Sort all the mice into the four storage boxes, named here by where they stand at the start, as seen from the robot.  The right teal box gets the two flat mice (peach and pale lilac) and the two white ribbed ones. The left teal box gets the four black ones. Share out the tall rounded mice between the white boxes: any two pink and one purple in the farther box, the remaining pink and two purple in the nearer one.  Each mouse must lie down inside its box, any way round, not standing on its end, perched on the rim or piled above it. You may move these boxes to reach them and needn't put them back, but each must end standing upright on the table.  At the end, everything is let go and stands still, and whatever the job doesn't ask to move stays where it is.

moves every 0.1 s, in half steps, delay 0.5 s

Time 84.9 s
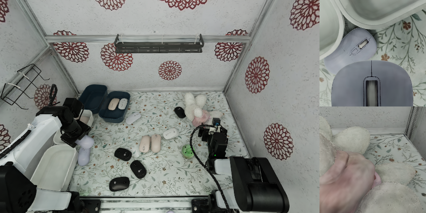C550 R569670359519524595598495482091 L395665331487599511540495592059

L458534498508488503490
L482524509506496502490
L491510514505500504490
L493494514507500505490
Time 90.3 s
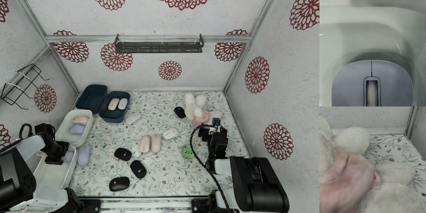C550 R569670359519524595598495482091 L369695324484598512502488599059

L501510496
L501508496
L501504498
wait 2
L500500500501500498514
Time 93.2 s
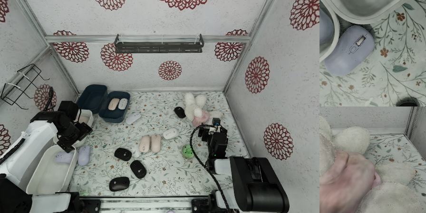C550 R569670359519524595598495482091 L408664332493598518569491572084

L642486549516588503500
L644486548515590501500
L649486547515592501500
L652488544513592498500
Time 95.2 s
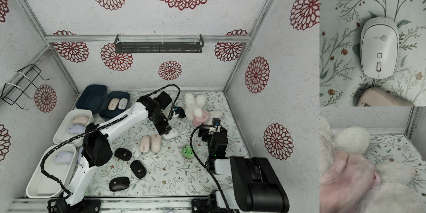C550 R569670359519524595598495482091 L504674358530595513541499409084

L514504496
L512504496
L512504496
L512504496
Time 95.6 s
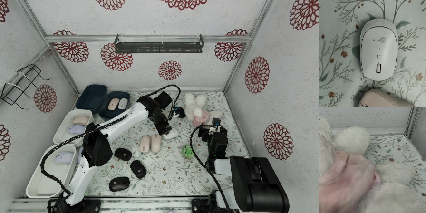C550 R569670359519524595598495482091 L504674358530594513540500408084

L510504495
L510504495
L510502495
L510504495
L510502495
L510502495
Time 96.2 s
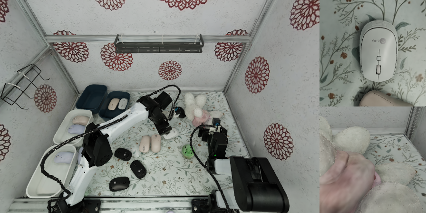C550 R569670359519524595598495482091 L504674358531594513539500408084

L508502494
L510502495
L508502496
L508504496
L508504494
L508502494
L508502494
L510502497
L510502497
L523520502
L538540507
L551562511
L557570513
L543546511
L534534512502498494500
L529524514503496492500
L528524516503496491500
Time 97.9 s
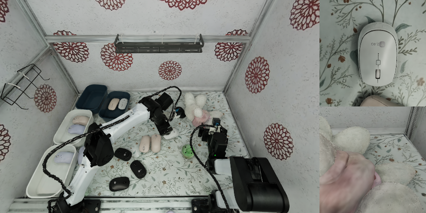C550 R569670359519524595598495482091 L507680359531595512538499408084

L525528513503496492500
L521528507502496494500
L518528504
L515532501
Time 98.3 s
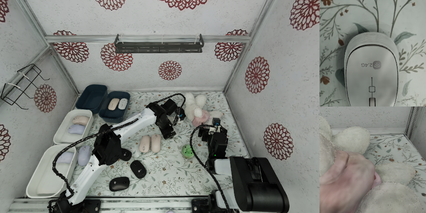C550 R569670359519524595598495482091 L511689359530595510537498407084

L511534499
L509534499
L508534501
L508530501
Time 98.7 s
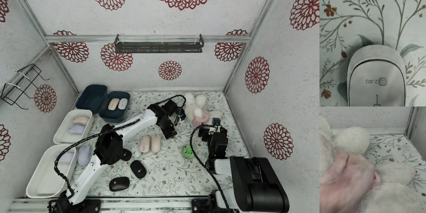C550 R569670359519524595598495482091 L513691361532594512537499407084

L506526500
L505520498
L505516498
L505514498
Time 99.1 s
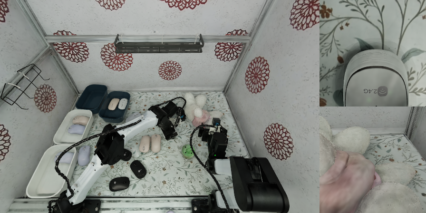C550 R569670359519524595598495482091 L514694361532594512537499407084

L505514498
L505514498
L505514498
L505514498
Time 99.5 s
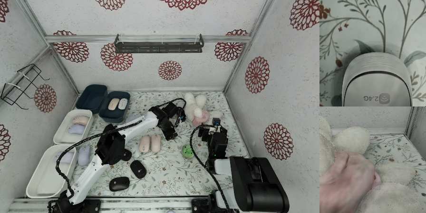C550 R569670359519524595598495482091 L515696362533594512537499407084

L505512498
L505512498
L503506499
hold
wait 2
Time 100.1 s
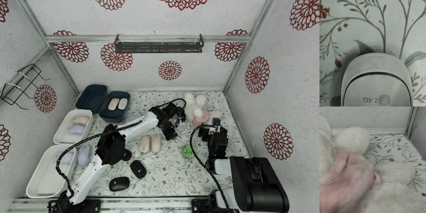C550 R569670359519524595598495482091 L515697361532594512538499407084

hold
L500500500500500500461
L500500500500500500461
L500500500500500500479
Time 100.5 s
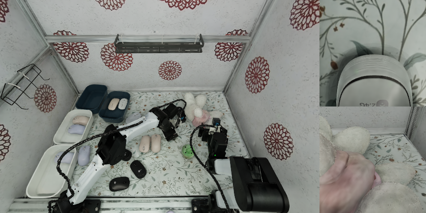C550 R569670359519524595598495482091 L515697361532594512538499407084

L500498500500500500488
L500498500500500500488
L500498500500500500488
L496468499
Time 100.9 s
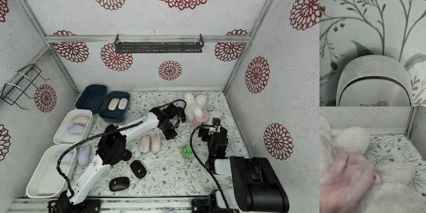C550 R569670359519524595598495482091 L515698361532594512538499408060

L492436497
L484382492501500496490
L478336490507500492490
L446314490512494489490
L421294496518488485490
L377326525520474490490
L346374554521460495490
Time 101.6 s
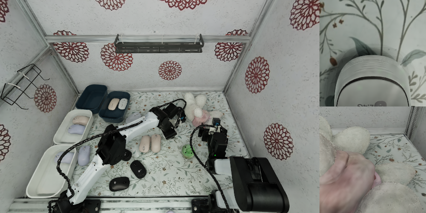C550 R569670359519524595598495482091 L514695361531594511538498408059

L328436576518450504490
L325470583516446510490
L334474582516446510490
L339462580518446508490
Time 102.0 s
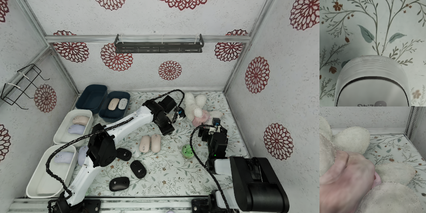C550 R569670359519524595598495482091 L505672358534593516541500409059

L337450579521446507490
L333444580522446510490
L330448576519446511490
L328454574516446514490
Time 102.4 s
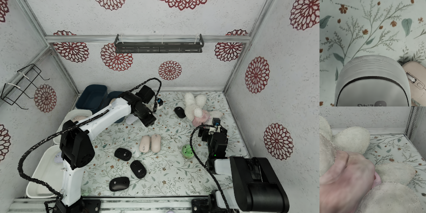C550 R569670359519524595598495482091 L477670369521594526564506423059

L329456572514446515490
L331460573513446517490
L349486564507452515490
L363512548501458515490
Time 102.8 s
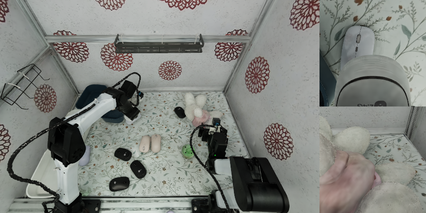C550 R569670359519524595598495482091 L451669380507594534582513444059

L405530529498470512490
L439532517501480511490
L469512510504488508490
L484498509507494505490
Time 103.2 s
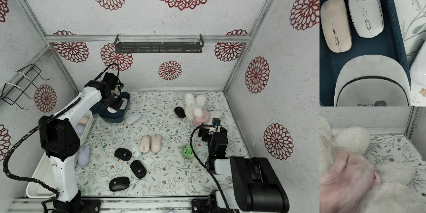C550 R569670359519524595598495482091 L425665392491591540593522470059

L489490509506496502490
L489490507505496504490
L492490506505498504490
L492490506505498504490
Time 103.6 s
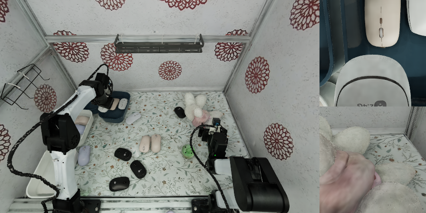C550 R569670359519524595598495482091 L413672395482592535595525481059

L490490505
L490490505
L490490503
L492490504
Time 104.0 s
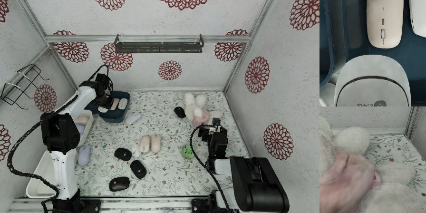C550 R569670359519524595598495482091 L412672395482592535595525482059

L493490502
L493490502
L493490502
L493490502
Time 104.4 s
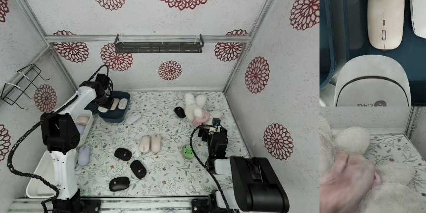C550 R569670359519524595598495482091 L412672396482592536595526482059

L493490502
L493488502
L495488502
L495488502
L495490502
L493490502
L493488502
L493490502
L495490502
L495488502
L493488502
L494518500503498499490
L496548501
L496548499501500496490
L499540508506500496490
L500530519512500496490
L499536516510500495490
L497534514508500496490
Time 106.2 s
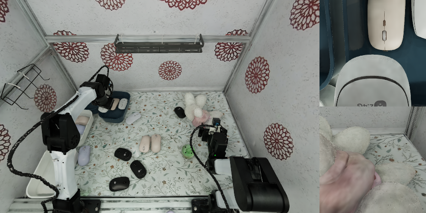C550 R569670359519524595598495482091 L412677395481592534595526482059

L497526514508500496490
L495524513505500498490
L497524509
L495522509
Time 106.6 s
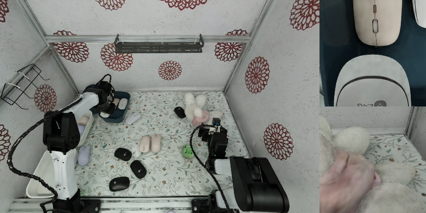C550 R569670359519524595598495482091 L412686394482592534595525482059

L495520507
L495518507
L496520505
L494518504
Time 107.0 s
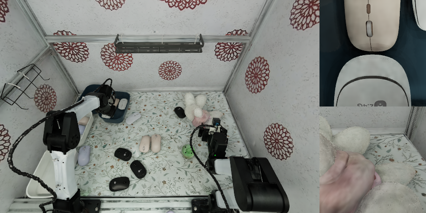C550 R569670359519524595598495482091 L413690395483592536595525482059

L494512504
L495508502
L495506502
L495504502
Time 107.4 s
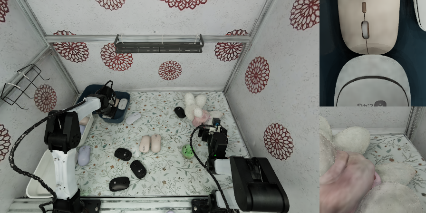C550 R569670359519524595598495482091 L413693395483592536595525482059

L495504502
L495504502
L495504502
L495502502
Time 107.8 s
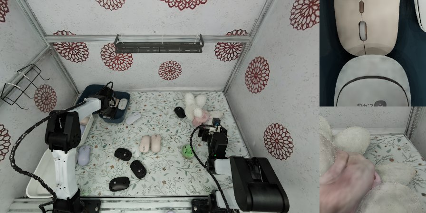C550 R569670359519524595598495482091 L413694395483591537595525482059

L496502501
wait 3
L497500501500500500514
L498500499500500500509
L498500499500500500506
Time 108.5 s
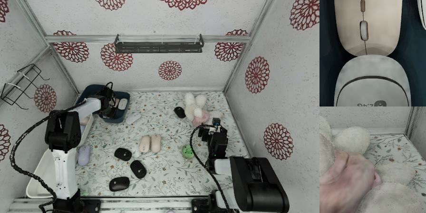C550 R569670359519524595598495482091 L412694395483592537595524483059

hold
hold
hold
hold
L499468497
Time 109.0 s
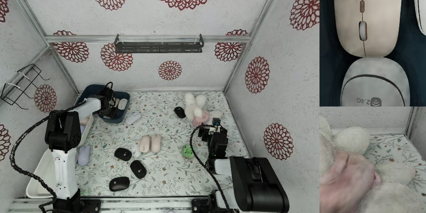C550 R569670359519524595598495482091 L412694396484591537596524483068

L497438497
L496384492
L498336493
L506324464506520496517
L515330431509542493517
L524376400506566489510
L532420395506582487500
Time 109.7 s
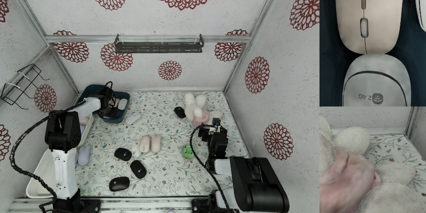C550 R569670359519524595598495482091 L412691395483592534595524482068

L541460400505592485500
L549476409507598481500
L554472417510602478500
L558466418510604476500
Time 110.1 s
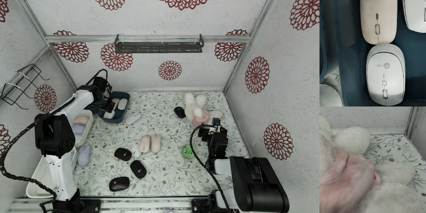C550 R569670359519524595598495482091 L412669388490591540593522471084

L560464413510604476500
L560468400507604475500
L560476388500606475500
L558478381496604475500
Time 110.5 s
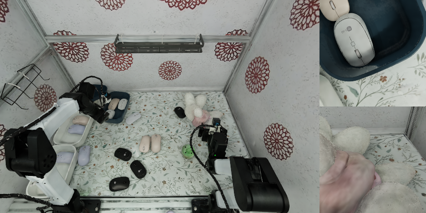C550 R569670359519524595598495482091 L415668371514593534575513435085

L560486375491604476500
L560494370489602477500
L560510377486592478500
L560530383484582480500
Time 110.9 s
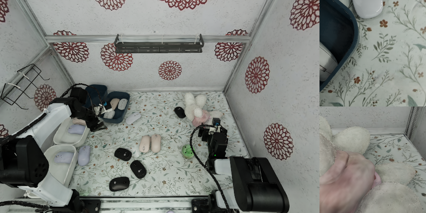C550 R569670359519524595598495482091 L421667359538590523538507408085

L556542407484560484500
L546542435490540486500
L532520462494522487500
L523502483498512489500
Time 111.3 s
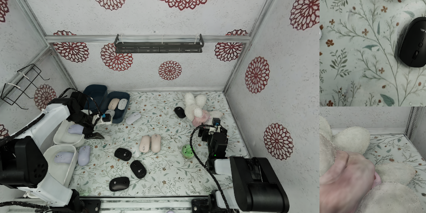C550 R569670359519524595598495482091 L428667345549587500493503400085

L518492491499506491500
L517488489497504490500
L517488487496504492500
L517488487496504492500
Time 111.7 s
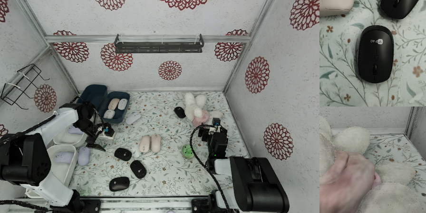C550 R569670359519524595598495482091 L433675334550585482470497405085

L515488486494504492500
L515488486494504492500
L516488484494504492500
L516488484494502492500
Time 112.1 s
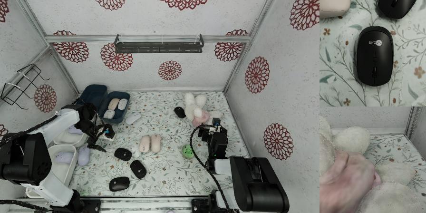C550 R569670359519524595598495482091 L434676334550585482468499405085

L516488484494502492500
L516488484494502492500
L516488484494502492500
L516488484494502492500
L513490486494502494500
L509490486495502496500
L504492489
L503494492
L502494494
L502494494
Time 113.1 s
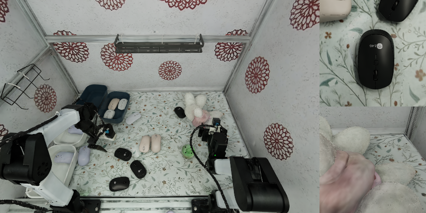C550 R569670359519524595598495482091 L435675334552584482468499405085

L500494494
L500494494
L500494494
L499494496
